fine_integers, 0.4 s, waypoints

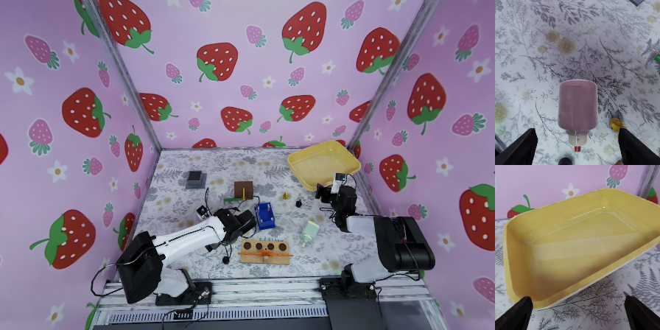R 398 -321 105, 92 -7 -39, -11 -99 -8, 90. L 191 200 119, 39 40 -83, 70 -71 -1, 79. Camera -128 76 911, 64 -2 -77, -3 -100 0
39814,-32096,10515,-26044,2086,-17299,8960,19132,19988,11862,-25929,-10563,-7886,7909

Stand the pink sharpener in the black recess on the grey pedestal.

39814,-32096,10517,-26044,2085,-17300,8960,20587,22365,6465,-25741,-10771,-7678,7841
